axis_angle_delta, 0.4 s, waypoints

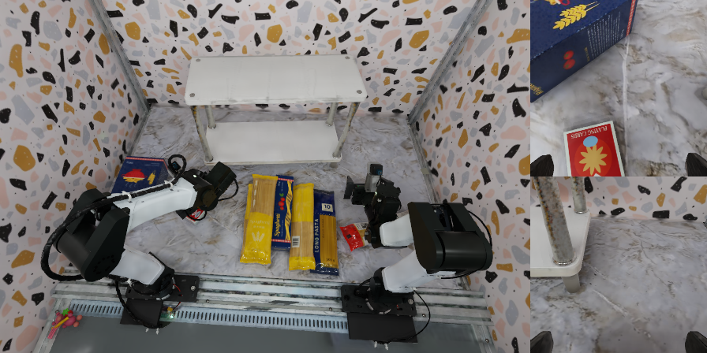R 359 -294 88, 95 1 -30, 2 -100 4, 95. L 271 267 92, 49 51 -71, 76 -65 6, 95. Camera -158 9 848, 56 2 -83, 5 -100 1

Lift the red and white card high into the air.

left position: -3.9 -2.2 -3.0; rotation: -0.54 0.58 0.61 19.4
